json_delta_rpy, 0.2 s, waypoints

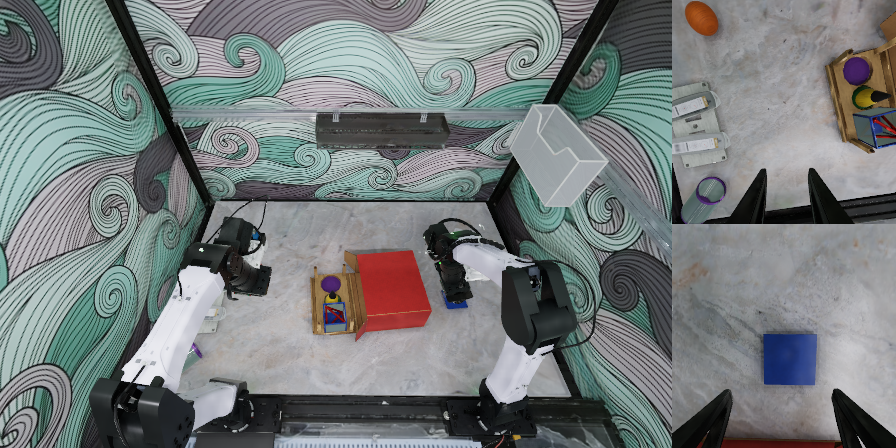R 324 -281 67, 6 -32 -94, -99 -10 -3, 83. L 259 270 201, 34 -5 -94, -14 -99 0, 34. Camera -122 68 884, 65 1 -76, 1 -100 0

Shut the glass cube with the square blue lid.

{"right": {"position": {"x": -4.9, "y": -5.8, "z": 1.7}, "rotation": {"roll": -1.1, "pitch": 1.0, "yaw": 0.0}, "grip": 0.90}, "left": {"position": {"x": -0.3, "y": 0.1, "z": 0.3}, "rotation": {"roll": 0.0, "pitch": -0.1, "yaw": 0.1}}}
